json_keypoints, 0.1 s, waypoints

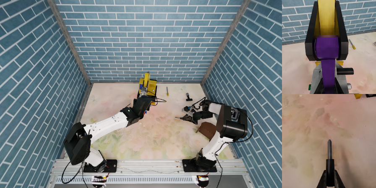R 309 -278 56, 17 69 -70, 96 -27 -4, 13. L 356 39 247, 90 -17 -41, -19 -98 -1, 14. Camera -130 62 874, 64 -1 -77, 0 -100 1
{"right": {"points": [288.1, -360.7, 140.2, 292.6, -273.4, 56.3, 324.6, -282.6, 55.1]}, "left": {"points": [247.9, 58.8, 295.5, 352.5, 22.0, 246.5, 358.8, 55.1, 246.7]}}

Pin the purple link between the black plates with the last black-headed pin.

{"right": {"points": [294.0, -323.2, 197.1, 307.3, -238.1, 113.0, 326.5, -243.6, 112.8]}, "left": {"points": [248.0, 59.7, 295.6, 353.6, 29.1, 246.4, 357.4, 48.8, 246.5]}}
